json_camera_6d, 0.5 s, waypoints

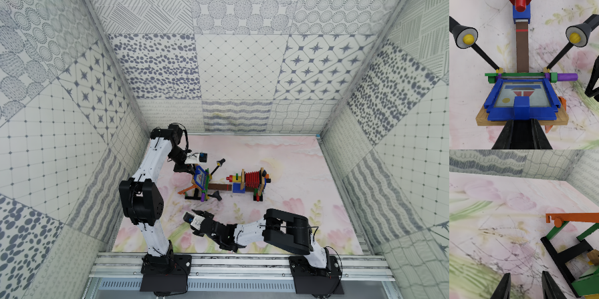R -148 301 832, -73 -22 65, 48 -84 26, 31. L -145 95 837, 41 59 70, -8 79 -61, 20. Camera 906, 0 -62 -78
{"right": {"position": [-0.148, 0.301, 0.832], "rotation": [-0.486, -0.501, -0.716, 0.484, -0.837, 0.256], "gripper": 0.031}, "left": {"position": [-0.145, 0.095, 0.837], "rotation": [0.907, -0.195, -0.374, -0.084, 0.786, -0.613], "gripper": 0.020}}

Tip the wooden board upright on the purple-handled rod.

{"right": {"position": [-0.148, 0.301, 0.832], "rotation": [-0.487, -0.501, -0.716, 0.484, -0.837, 0.256], "gripper": 0.031}, "left": {"position": [-0.119, 0.090, 0.829], "rotation": [0.930, -0.173, -0.324, -0.069, 0.785, -0.616], "gripper": 0.018}}
